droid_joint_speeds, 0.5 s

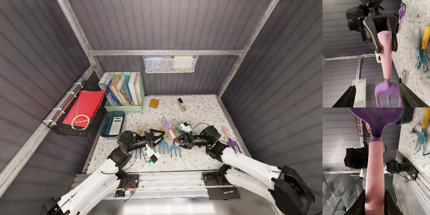R joints 34 62 24 35 -56 89, 161 -23 232, -1 100 -3, -5 -3 -100, 24. L joints -33 45 25 16 39 97, 184 55 257, 30 -95 -5, 3 6 -100, 67. Camera -50 59 796, 63 -1 -78, -2 -100 -1

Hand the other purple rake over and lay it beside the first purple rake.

[0.00, 0.01, 0.00, 0.02, 0.01, 0.00, 0.96, 0.00, 0.00, 0.00, 0.00, 0.00, 0.00, 0.27]
